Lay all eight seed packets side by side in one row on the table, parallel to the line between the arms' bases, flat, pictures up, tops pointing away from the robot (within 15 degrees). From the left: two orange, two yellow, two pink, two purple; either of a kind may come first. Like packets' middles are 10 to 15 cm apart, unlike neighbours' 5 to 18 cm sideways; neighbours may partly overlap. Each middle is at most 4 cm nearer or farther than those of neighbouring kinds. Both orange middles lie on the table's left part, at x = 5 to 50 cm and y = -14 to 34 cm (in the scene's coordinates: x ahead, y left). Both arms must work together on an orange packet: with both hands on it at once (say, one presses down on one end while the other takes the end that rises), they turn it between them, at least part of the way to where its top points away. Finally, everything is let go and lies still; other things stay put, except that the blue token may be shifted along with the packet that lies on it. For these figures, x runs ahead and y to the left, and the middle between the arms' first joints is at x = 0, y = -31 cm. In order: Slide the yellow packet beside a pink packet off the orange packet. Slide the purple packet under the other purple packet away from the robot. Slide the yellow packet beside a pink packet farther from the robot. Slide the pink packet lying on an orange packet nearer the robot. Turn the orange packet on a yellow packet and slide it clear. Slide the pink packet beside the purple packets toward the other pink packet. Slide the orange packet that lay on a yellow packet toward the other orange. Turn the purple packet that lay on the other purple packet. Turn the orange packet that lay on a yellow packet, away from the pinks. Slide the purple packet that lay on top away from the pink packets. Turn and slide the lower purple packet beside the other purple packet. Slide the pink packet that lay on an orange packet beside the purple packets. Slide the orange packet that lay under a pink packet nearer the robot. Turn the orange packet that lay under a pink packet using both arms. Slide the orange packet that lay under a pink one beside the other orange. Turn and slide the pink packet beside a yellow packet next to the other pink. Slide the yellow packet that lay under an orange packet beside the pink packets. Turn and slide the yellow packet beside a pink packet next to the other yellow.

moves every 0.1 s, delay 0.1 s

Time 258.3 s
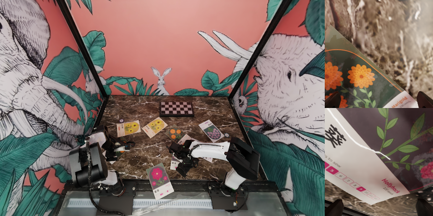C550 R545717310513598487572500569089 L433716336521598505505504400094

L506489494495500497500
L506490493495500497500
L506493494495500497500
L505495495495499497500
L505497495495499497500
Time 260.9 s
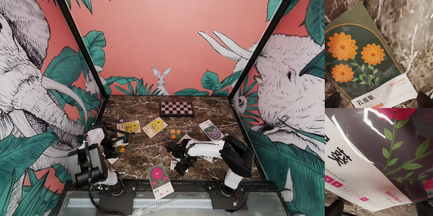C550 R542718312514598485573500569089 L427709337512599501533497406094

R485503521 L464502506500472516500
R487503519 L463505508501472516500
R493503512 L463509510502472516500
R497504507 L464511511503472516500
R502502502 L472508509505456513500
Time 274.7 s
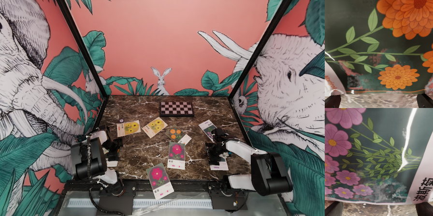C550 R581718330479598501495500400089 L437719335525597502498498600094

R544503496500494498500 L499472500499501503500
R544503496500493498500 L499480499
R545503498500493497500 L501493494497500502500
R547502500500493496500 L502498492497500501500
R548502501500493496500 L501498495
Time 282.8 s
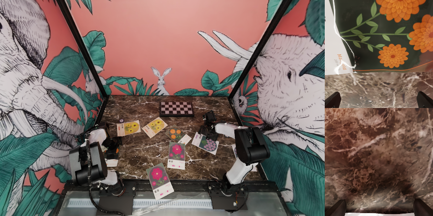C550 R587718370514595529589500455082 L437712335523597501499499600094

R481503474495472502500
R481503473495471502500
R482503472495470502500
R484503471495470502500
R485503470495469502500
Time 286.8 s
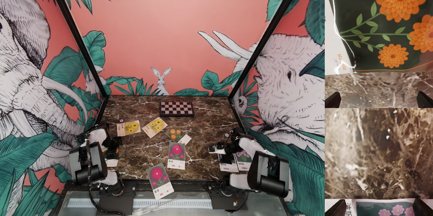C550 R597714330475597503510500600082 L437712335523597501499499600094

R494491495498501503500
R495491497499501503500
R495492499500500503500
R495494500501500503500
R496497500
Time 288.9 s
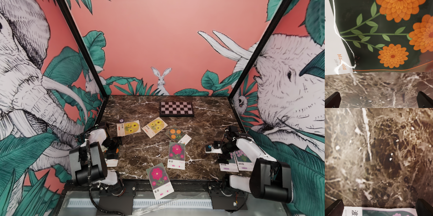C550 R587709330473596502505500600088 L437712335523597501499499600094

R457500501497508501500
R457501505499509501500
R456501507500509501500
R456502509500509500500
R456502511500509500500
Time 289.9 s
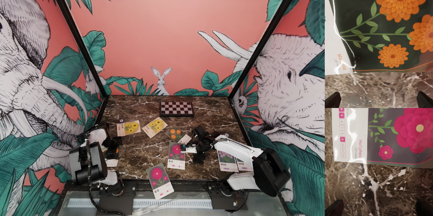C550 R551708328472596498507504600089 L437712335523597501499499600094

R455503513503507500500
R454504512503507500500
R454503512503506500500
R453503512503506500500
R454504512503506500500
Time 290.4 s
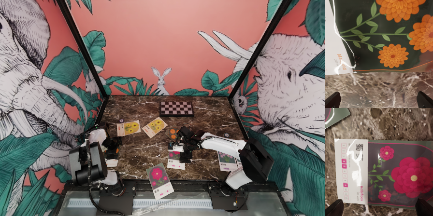C550 R533708330472596498510505599089 L437712335523597501499499600094

R457509510502506500500
R463513510502506500500
R470515509502505499500
R475514509503504499500
R478512508503503500500
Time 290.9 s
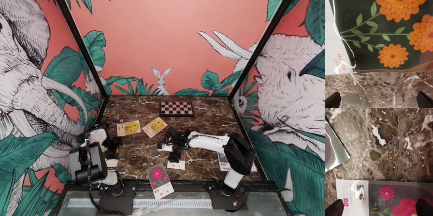C550 R518710331473596498513505599089 L437712335523597501499499600094

R482510508503503500500
R487511507503503500500
R490512507503502500500
R492514506503502500500
R492515506503502500500
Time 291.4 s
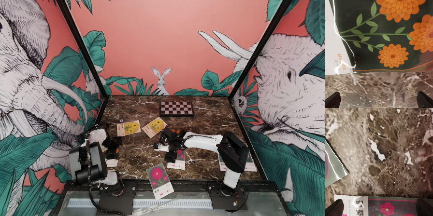C550 R514713332473596499515505599089 L437712335523597501499499600094

R492516506503502500500
R492516505503501500500
R494514505
R496511505
R497509504
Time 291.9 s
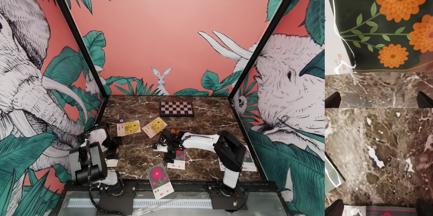C550 R512715332472596500515505599089 L437712335523597501499499600094

R498509504
R498509504
R498509504
R499509503
R500506501
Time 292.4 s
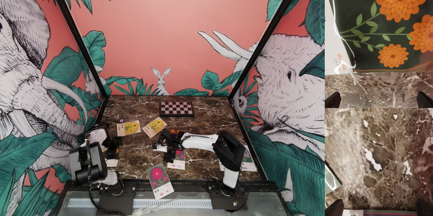C550 R512716333472596501516503599089 L437712335523597501499499600094

R500503500
R501502499
R502502499
R502502498
R502502498
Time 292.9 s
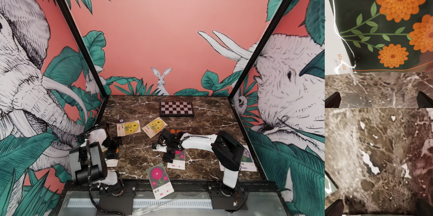C550 R511717333472596503516502599089 L437712335523597501499499600094

hold
hold
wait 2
R500505500 L510495504503508500500
R500509500 L520490508506515500500
R503508500499501500500 L532489514508520500500
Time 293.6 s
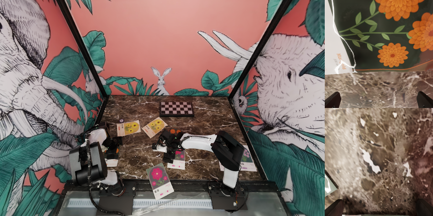C550 R512718333473596502516502599089 L438712336523597501502498600094

R506505499 L538490518509520500500
R510505498499502500500 L538493519508517500500
R514504497498504499500 L538496521509515500500
R517504497498506499500 L538497523509514500500
R519503496498507497500 L537498524509512499500
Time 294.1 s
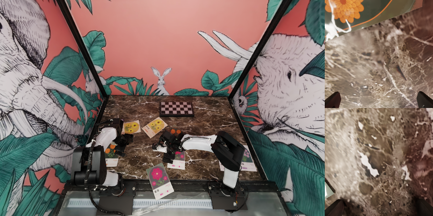C550 R511718334470595505517500599089 L453709340523597503530490595094

R525504495497506496500 L538499525509512499500
R529504495497505496500 L539500526509513500500
R531504495497504495500 L539500525508513500500
R534504493497502495500 L539500526509513500500
R536503492497501495500 L539500526509513501500
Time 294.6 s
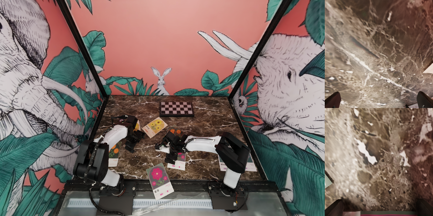C550 R516718333468595507521500598089 L471709347525596507552480583094

R537503492498500495500 L537500525509512501500
R537503491498497495500 L539500526510513502500
R535503490498494495500 L539501526510514502500
R534503490499492495500 L538501525510514502500
R530503489499489495500 L539501525510515502500
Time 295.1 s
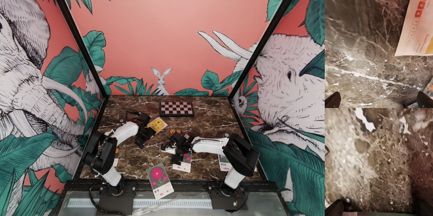C550 R525718331468595506519500598089 L486709354526596510567474570094

R527503489499486495500 L540501525510516502500
R524503489498485495500 L539501525510516503500
R528503490498487495500 L540501525511516503500
R533503490497489494500 L540502524511517503500
R535503490497491494500 L539502524510516503500
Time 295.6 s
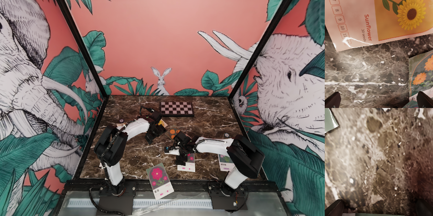C550 R529718330467594502507500600089 L500709360526595514579470554094

R538503491498493494500 L540502524510517503500
R541503492498495495500 L541502524511517503500
R542503492498496495500 L539503522510517504500
R543503493498497495500 L540504521510517504500
R542503493498496495500 L540504522510518505500
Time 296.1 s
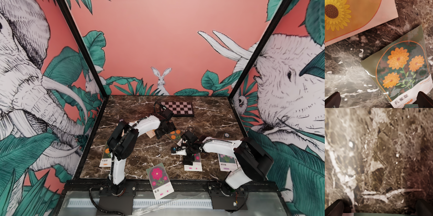C550 R540718330467594501503500600089 L518709369528594519589467531094

R541503492498497495500 L537505520509517505500
R541503492498497494500 L538505519509518506500
R541503492498496494500 L538506518509518506500
R540503492498496494500 L537507518509517506500
R541503491498496495500 L524508511512529510500
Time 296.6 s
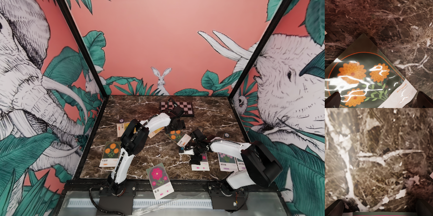C550 R551718331467594501503500600089 L533709376529593523594468510094

R541503490497496495500 L510509506514540513500
R538503490498496495500 L501508502517550516500
R532503490498496495500 L500507504518556516500
R523503489498496495500 L514511510517547514500
R516503489498496495500 L528515516515538511500
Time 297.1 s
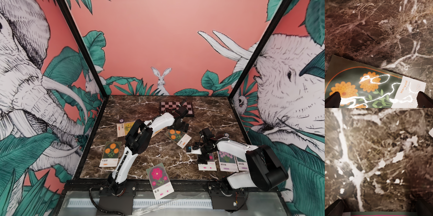C550 R561718332467594501504500600089 L536709377529593523590482460094

R513503489498496495500 L536519519512528508500
R509501490497497495500 L530525512509521506500
R506500490497498495500 L519528506507516506500
R506486490497498495500 L509521504505511504500
R507473491497499495500 L508512506505507502500
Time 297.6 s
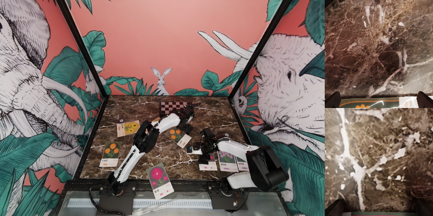C550 R562718331468595501502500600089 L545716381528593523574495433094

R517469502498499496500 L508505507505504500500
R523468517 L508503508505502499500
R524477517 L509503507504501499500
R528487518498498499500 L509504506504501498500
R528493517497496499500 L508504505503501499500
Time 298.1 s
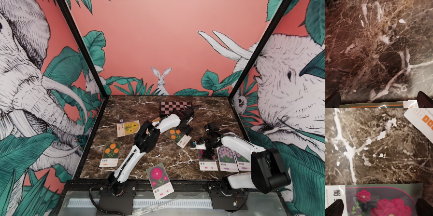C550 R569710337472596501503500600089 L546717382528593525571498430094

R527495517498496500500 L505505503
R523492518500496500500 L502504501
R519491515500495501500
R517490514500496501500
R515491511499496501500 L500498500
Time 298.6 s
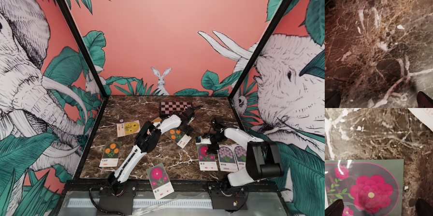C550 R578710345473596500503501600089 L547719383528592526571499429094

R512492507499497501500 L500498500
R509492504499497501500
R508492503
R507492503
R508492504
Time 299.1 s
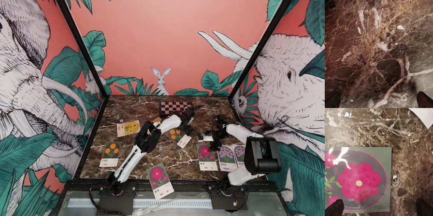C550 R582709349473596500501501600089 L547718383528592526571499429094

R508492504
R508492503
R505493501
R503493499
R502493497
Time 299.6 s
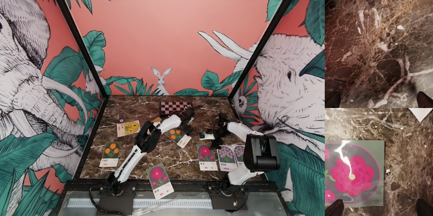C550 R584709351473596500501500600089 L547718383528592526571499429094

R502493497
R502493498
R502493498
R501494498
R500497498
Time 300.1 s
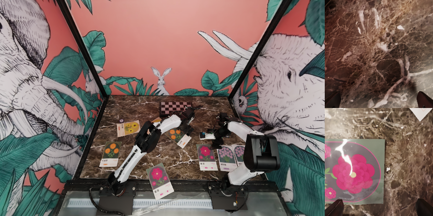C550 R585708351473596499500501600089 L547718383528592526571499429094

R499498498
R499498499
R499498501
hold
R499499502
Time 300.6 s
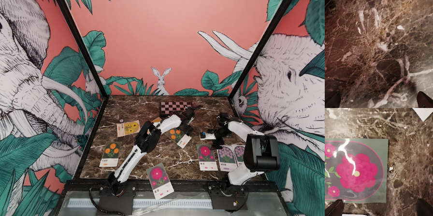C550 R585708350473596498500503600089 L547718383528592526571499429094

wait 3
L497499500499497500500
L495499501499494500500
L496504501499494500500
L496508501499495500500
L494508498498496502500
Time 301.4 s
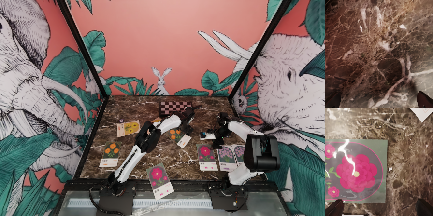C550 R585707350472596498500502600089 L547719383527593526572498431094

L491507494497497503500
L487507490495497505500
L484507486493498507500
L480506481491498509500
L478505478490498509500
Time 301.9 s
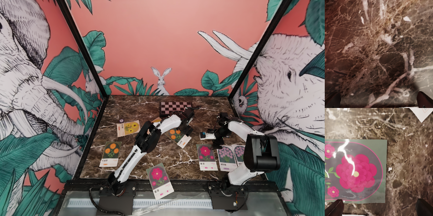C550 R585707350472596498500502600089 L545719381524594524574499432094

L473505472491497508500
L470505467493497506500
L468504465494492503500
L472504470496489501500
L479504480498483499500
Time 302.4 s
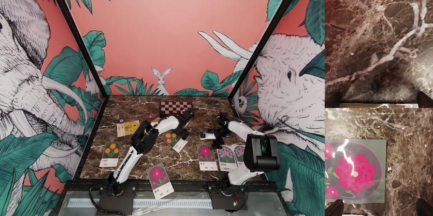C550 R585708350472596498500502600089 L534719371516597517577499436094

L483504487499478499500
L485504489499475499500
L484504489499473500500
L482504486499472500500
L482504485499472501500
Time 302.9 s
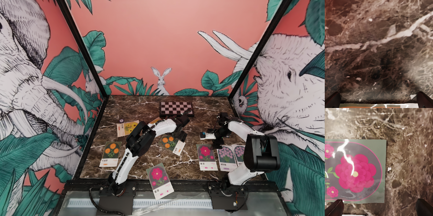C550 R585708350472596498500502600089 L530719367514597521589497455094

L482504484499473501500
L482504484499474502500
L483504481499478502500
L484504478499482503500
L485504478499488503500
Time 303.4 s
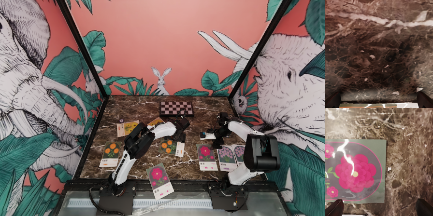C550 R585708350472596498500502600089 L527719362508597524598497481094

L487504479499492503500
L488504485499495503500
L490504491499496502500
L491502498499497502500
L492501501499497502500
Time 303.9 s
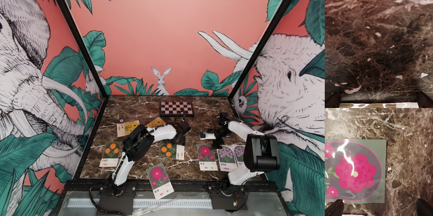C550 R585707350472596498500502600089 L526719357505597524599498487094

R492501497498508502460 L492487501499497502500
R484503495496515504460 L493474500
R474504492494521506460 L486472488495497502460
R466505491493522506460 L477475474490496502460
R468504494494520506460 L473484468488496503460
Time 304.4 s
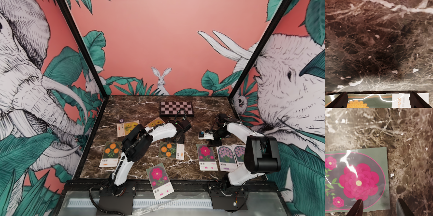C550 R579708348469595499514506599021 L525712356506597523599497488055

R468502495494521506479 L469495460484495504460
R468501496494523506500 L466504455482495505460
R470500496494521506500 L467507457482495505474
R469500496494521506500 L467505456482495504491
R468500496493522506500 L468503456483495503500
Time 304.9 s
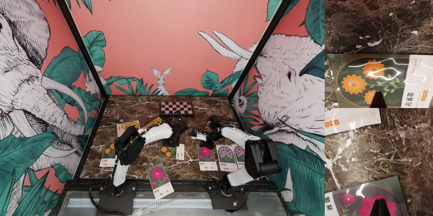C550 R568709345464593499532513594000 L518710344503600508600497491000

R470501495494520506500 L470502459484495503500
R468500495493521506500 L471509459483494504500
R466500496493522506500 L472517459482494505500
R469499498494520506500 L472520462483495505500
R466501497493522506500 L477521471485495505500
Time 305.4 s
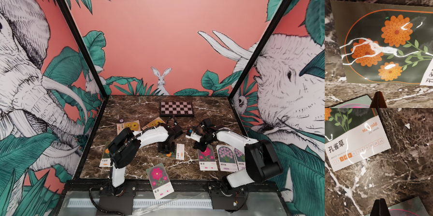C550 R557709342460592500550522583000 L510712331501600491600498495000

R467501497492523507500 L484517481488495503500
R470501498493520506500 L489514488491495502500
R481501502489530505500 L490513490493496503500
R490500506485540503500 L489512490494497504500
R495500506480549502500 L489511491494497504500
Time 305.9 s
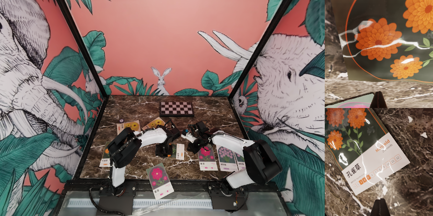C550 R547710339456590500569534564000 L507715327502599483600498497000

R497500505478552501500 L488511491495498505500
R491504503482543501500 L488511491495498505500
R487508501487532502500 L487511491495498505500
R485511501492522502500 L489509493495498505500
R486511503495517502500 L492505495497498503500
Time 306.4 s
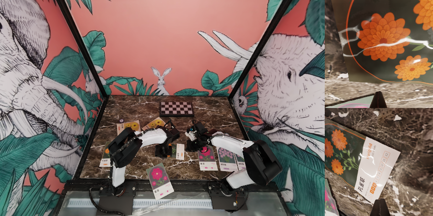C550 R544710338455589501588544515000 L506717326500598481600499498000

R488511505497513501500 L496502497
R490511505498510501500 L497499498
R494513505498508500500 L499499499
R496514505499507500500
R496515505499507500500
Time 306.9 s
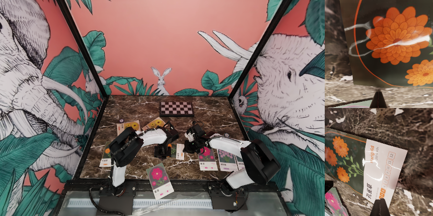C550 R540712337453588503588547501000 L504718325499598479600501499000

R496515504499506500500
R496512504500504500500
R497509505500503499500
R498507505
R498507504
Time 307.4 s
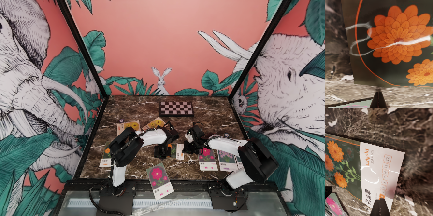C550 R540714337452588503588548496000 L504718325498598479600502499000

R498506504
R498506504
R499505504
R500503504
R500501503
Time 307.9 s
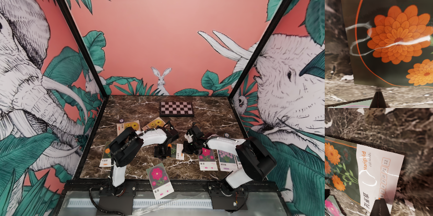C550 R539716338453588503588547495000 L504718325498598479600502499000

hold
hold
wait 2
R499504499 L498501502
R498509498 L496504503
R498511498 L496505503
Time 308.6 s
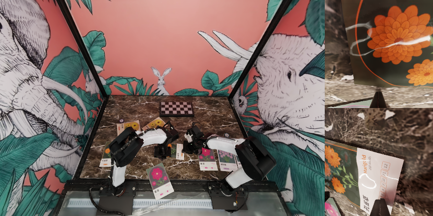C550 R539716338453588504588547495000 L504718325498598479600502500000

R499511498 L498506502
R500507499 L501505506
R502506498 L502504510
R503506496 L500504522501502502500
R504506496 L498504533501502503500
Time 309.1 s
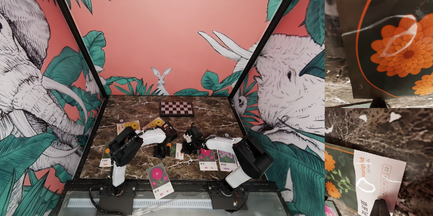C550 R538718339452587505587548496000 L503719326498598478600502501000

R504507495 L498505539501503505500
R505507494 L494505538501504506500
R505507494 L495505535502505507500
R506507493498500498500 L497505535502505507500
R506506494498500498500 L500505535503505507500
